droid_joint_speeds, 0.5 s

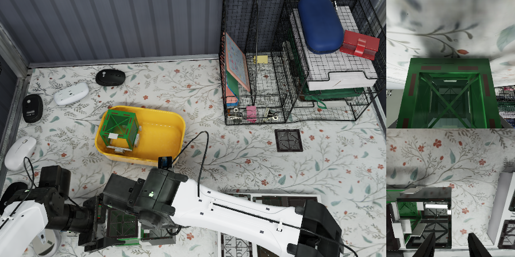R joints 67 118 109 -78 12 67, 188 63 126, 18 -3 -98, 0 -100 3, 38. L joints 2 78 37 -52 44 -86, 184 190 61, 0 -71 -70, 100 0 -1, 77. Camera -5 11 864, 49 -1 -87, -5 -100 -1

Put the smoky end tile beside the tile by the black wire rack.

[0.00, 0.00, -0.03, 0.02, 0.00, 0.00, 0.58, 0.00, 0.00, 0.00, 0.00, 0.00, 0.00, 0.60]
